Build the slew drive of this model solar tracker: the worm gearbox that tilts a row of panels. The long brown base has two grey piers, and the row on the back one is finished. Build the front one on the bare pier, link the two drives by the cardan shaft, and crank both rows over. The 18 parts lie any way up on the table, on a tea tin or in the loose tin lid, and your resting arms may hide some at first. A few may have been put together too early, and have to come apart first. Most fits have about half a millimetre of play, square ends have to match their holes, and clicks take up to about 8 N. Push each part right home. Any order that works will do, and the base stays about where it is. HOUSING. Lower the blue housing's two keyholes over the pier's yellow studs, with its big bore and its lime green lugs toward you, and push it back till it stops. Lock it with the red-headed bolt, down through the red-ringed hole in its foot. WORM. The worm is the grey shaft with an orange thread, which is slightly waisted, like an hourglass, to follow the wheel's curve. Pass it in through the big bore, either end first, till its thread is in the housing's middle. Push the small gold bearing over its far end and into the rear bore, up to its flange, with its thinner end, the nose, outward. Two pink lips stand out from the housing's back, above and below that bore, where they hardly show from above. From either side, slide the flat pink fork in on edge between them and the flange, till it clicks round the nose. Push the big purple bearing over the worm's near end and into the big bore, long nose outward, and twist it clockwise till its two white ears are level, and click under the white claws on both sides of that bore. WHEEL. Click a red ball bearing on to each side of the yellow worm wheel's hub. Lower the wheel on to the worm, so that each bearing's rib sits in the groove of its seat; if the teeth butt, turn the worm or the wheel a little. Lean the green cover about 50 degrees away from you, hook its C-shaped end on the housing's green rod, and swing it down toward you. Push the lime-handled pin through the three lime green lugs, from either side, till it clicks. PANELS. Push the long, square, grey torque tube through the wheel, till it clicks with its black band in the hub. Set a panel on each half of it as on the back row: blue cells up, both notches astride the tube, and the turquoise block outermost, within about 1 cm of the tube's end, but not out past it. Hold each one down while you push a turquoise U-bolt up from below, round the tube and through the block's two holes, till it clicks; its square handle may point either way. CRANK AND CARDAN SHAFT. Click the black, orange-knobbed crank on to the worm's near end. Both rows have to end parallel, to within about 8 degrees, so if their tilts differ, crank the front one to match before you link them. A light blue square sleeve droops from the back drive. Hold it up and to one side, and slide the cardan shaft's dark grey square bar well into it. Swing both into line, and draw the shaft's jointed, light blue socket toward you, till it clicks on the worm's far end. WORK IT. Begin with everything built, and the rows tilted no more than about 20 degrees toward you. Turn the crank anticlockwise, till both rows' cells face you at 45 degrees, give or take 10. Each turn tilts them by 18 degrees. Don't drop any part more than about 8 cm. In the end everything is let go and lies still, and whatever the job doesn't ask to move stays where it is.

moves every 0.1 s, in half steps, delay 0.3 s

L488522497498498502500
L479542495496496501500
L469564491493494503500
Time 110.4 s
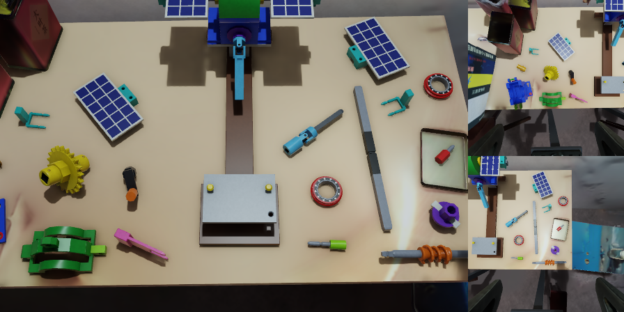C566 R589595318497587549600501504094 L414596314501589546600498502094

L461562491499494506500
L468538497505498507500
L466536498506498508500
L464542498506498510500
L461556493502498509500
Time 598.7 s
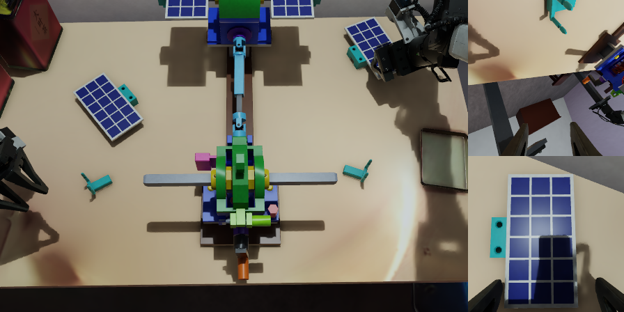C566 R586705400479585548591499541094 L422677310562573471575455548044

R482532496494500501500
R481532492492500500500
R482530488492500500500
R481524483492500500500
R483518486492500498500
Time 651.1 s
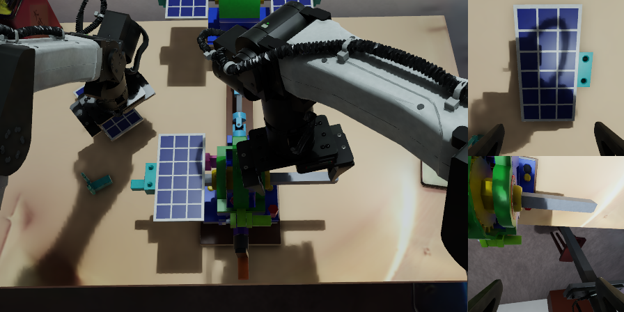C566 R526652306514596476598490517094 L444697362484597520576499565093

R558508468462500551500
R556506472467504554500
R550504477475504558500
R546506478480506559500
R542508479484508560500
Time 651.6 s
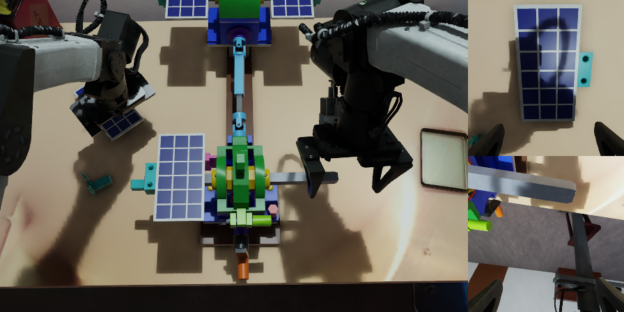C566 R543656305492588452598515512094 L444697362484597520576499565093

R538516484491512559500
R537522490495514560500
R536536494499516559500
R535546498501518560500
R533554497505518559500
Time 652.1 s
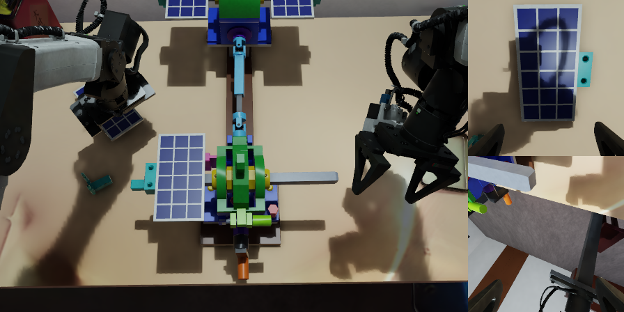C566 R557658304462577448590544500094 L444697362484597520576499565093

R533556497510520558500
R533558497514522555500
R533560497517526553500
R532564495521528552500
R527562492522528548500
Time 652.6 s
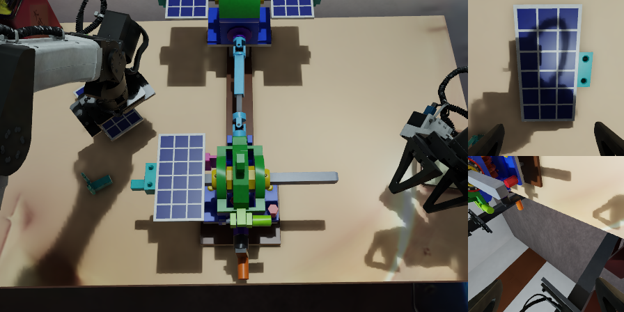C566 R569667306435563458572568490094 L444697362484597520576499565093

R510544490518520537500
R502536490518518531500
R500530492516518528500
R499532487512518529500
R499528485508518527500
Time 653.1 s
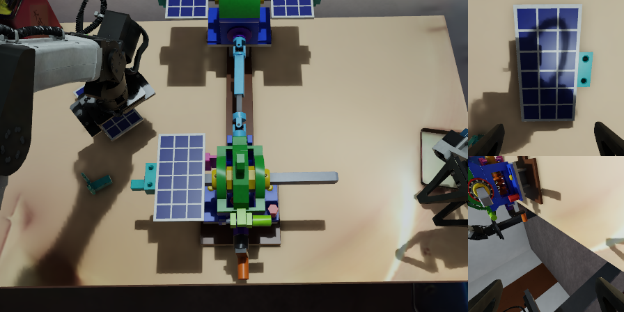C566 R580679306417551478554583489094 L444697362484597520576499565093

R493522486509516525500
R488516489508514520500
R486514489506512520500
R487514487502512519500
R487514487501512521500
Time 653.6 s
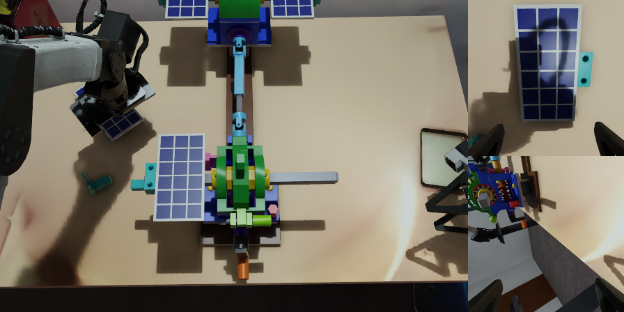C566 R583685305412546489547588494094 L444697362484597520576499565093

R487512487501514521500
R486508489500512518500
R483504492500510516500
R481500492498508516500
R479498491496508516500
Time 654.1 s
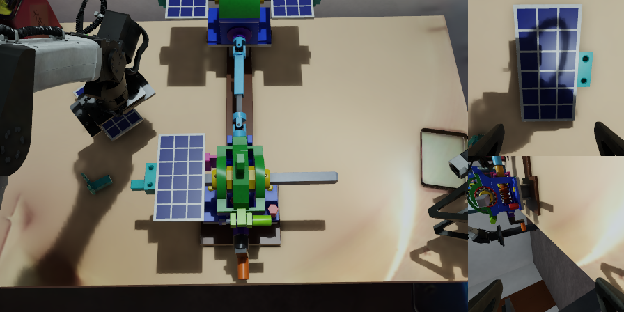C566 R585688304410543494543590496094 L444697362484597520576499565093

R479498491495508515500
R481496492495508515500
R479496491495508515500
R481496492495506513500
R487492493496504509500
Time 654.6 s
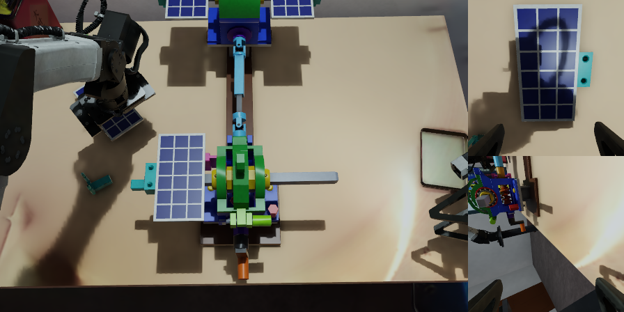C566 R585689304409542496542591497094 L444697362484597520576499565093

R493492496497502505500
R497492497
R497494495
R497494495
R499496496
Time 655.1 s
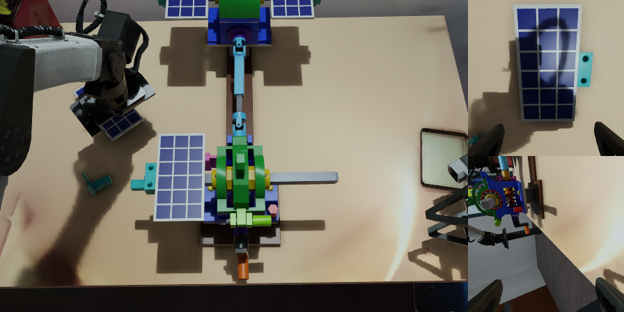C566 R583689304407538499538593496094 L444697362484597520576499565094

R498498498
hold
hold
hold
L498518502
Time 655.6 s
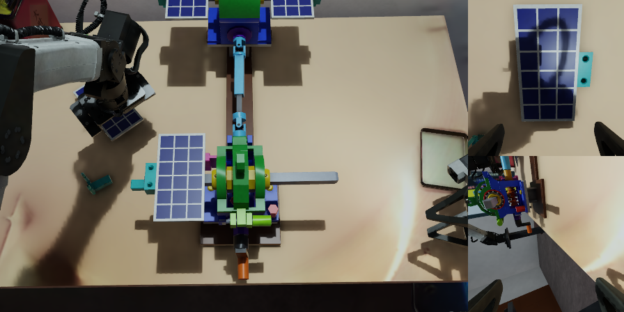C566 R583688303407536498536593494094 L444697362484597520576499565094

L495536505
L495538503
L494544507
L495538513
L498526518
L497524522506500499500
L496520526506498499500
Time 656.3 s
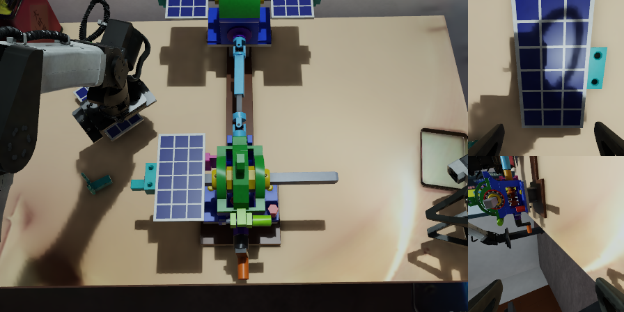C566 R583688303407536498536593494094 L444702361484597518577501564094

L496518528508498500500
L494516527508498500500
L493514529509498498500
L493512531509498498500
L491516529506498499500
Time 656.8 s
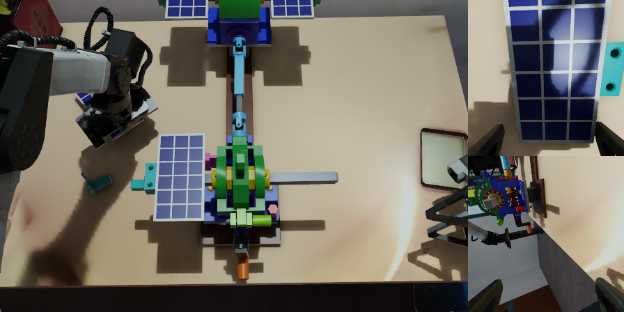C566 R583688303407536498536593494094 L444707360483597517577502564094

L493512529506498499500
L496504528506498499500
L496500526509498498500
L496496526509498498500
L497498524506498499500
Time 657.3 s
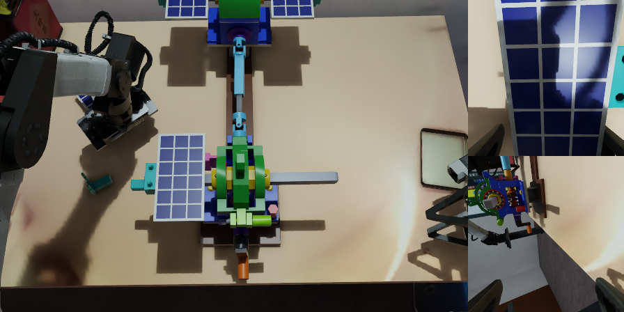C566 R583688303407536498536593494094 L443710361483597517577502564094

L495498521506498499500
L496498518
L496500509
L499502506
hold
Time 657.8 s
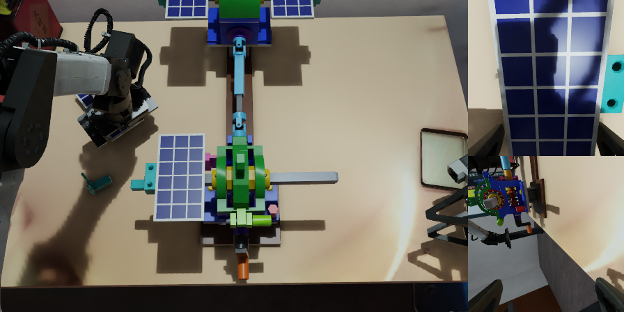C566 R583688303407536498536593494094 L443710363484597519577500564094

hold
hold
L500498502500500500460
L500498500500500500460
L500498500500500500460
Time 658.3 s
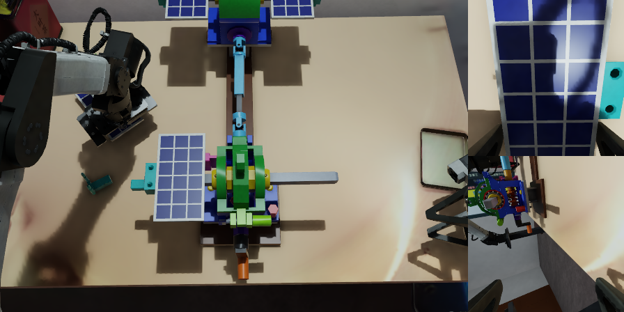C566 R583688303407536498536593494094 L443710364484597520576499565094

L500498500500500500460
L500498500500500500460
hold
hold
hold
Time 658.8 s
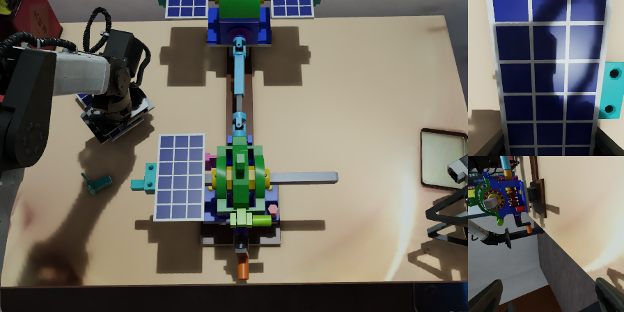C566 R583688303407536498536593494094 L443710364484597520576499565078

hold
L500484500
L500468500
L498444498
L497418495
L485400468502504498490
L474388443505508497490
L468404423503510497490
L469428427505510495490
L476446433510510494490
L489460457510508494490
L491460459512508494490
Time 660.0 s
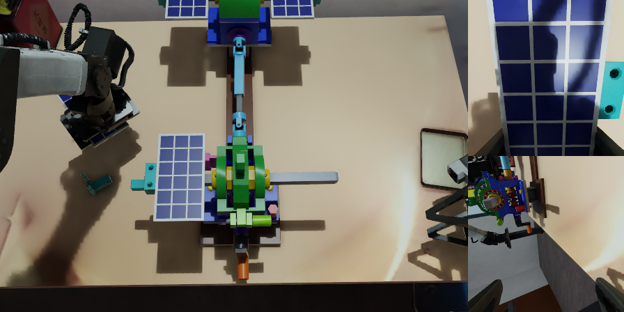C566 R583688303407536498536593494094 L438698353484597517578502562078

L491460459514510493490
L484460435512510494490
L489464457512508494490
L493470459513508495490
L494478454514508493490
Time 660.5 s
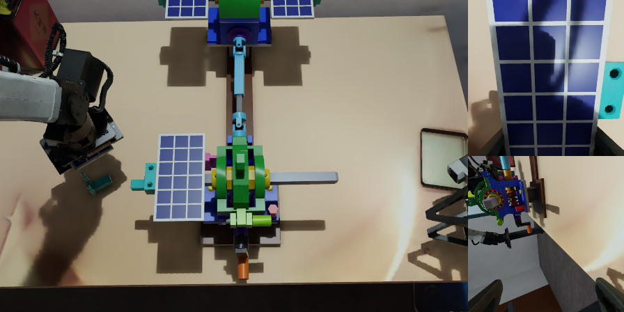C566 R583688303407536498536593494094 L433694339485597517581502559078

L489482430512508494490
L492480455512506494490
L495484468513506495490
L499488477516506493490
L498492465512506494490
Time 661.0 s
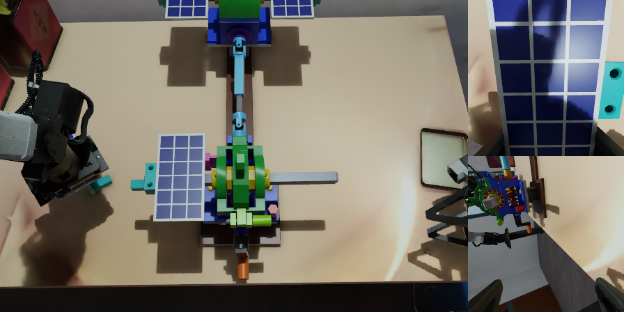C566 R583688303407536498536593494094 L430693324487598518583501555078

L497492467512506494490
L501488486512504494490
L504490493512504494490
L505492497512502494490
L504496493511502496490
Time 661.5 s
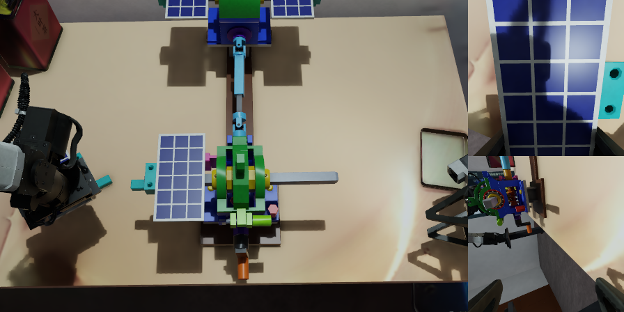C566 R583688303407536498536593494094 L428694316488597519585500553078

L502498490509502496490
L502498492509502496490
L502498492509502496490
L502500490507502495490
L504498493507502495490
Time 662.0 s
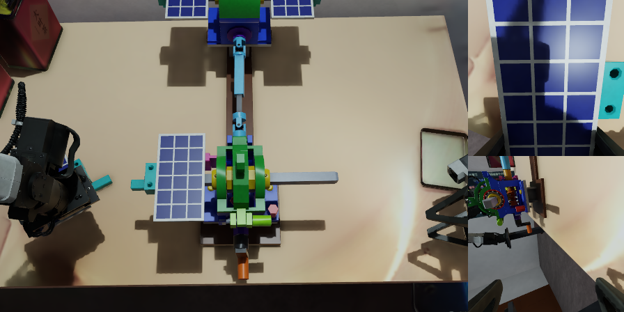C566 R583688303407536498536593494094 L427695314489597521585499552078

L505496497507502495490
L505494497505500495490
L505494495505500495490
L503494495
L503496495
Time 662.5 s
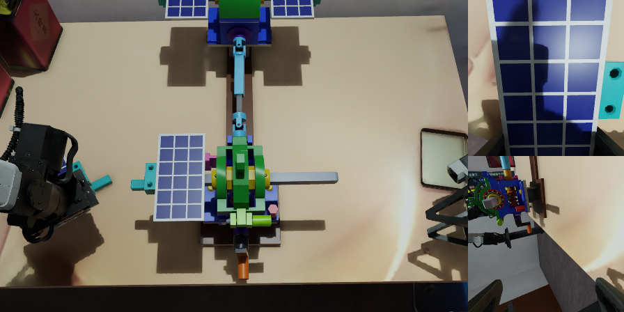C566 R583688303407536498536593494094 L427696313489597523586497551078

L505494497
L505490503
L505490507
L503494507
hold
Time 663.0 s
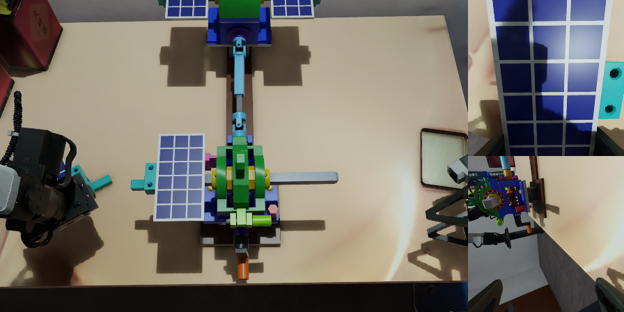C566 R583688303407536498536593494094 L427697312490597523586496551078

L501502496
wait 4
L498506500
L498510500
L500514500
L498516498
L499518494
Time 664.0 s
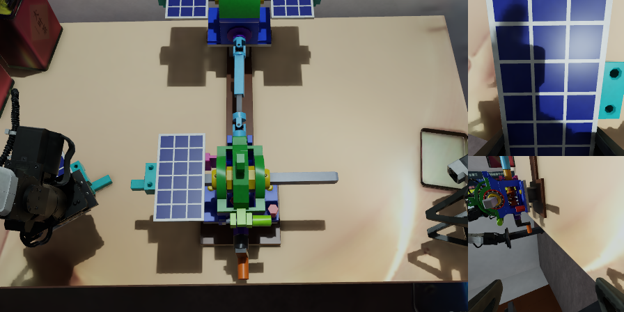C566 R583688303407536498536593494094 L428695313491596526586494551078

L498520491
L498520489
L498518489
L498518489
L498516491
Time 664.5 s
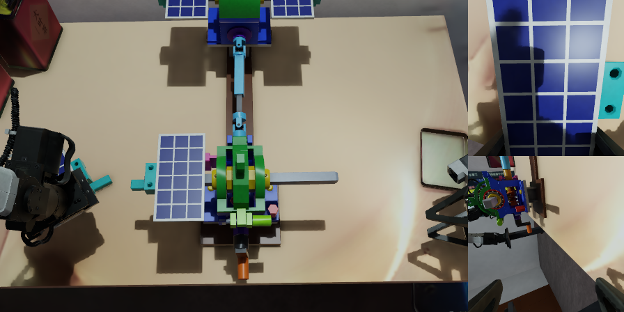C566 R583688303407536498536593494094 L428696314491596528586493551078

L498518489
L498514491
L499508496
hold
L500502500
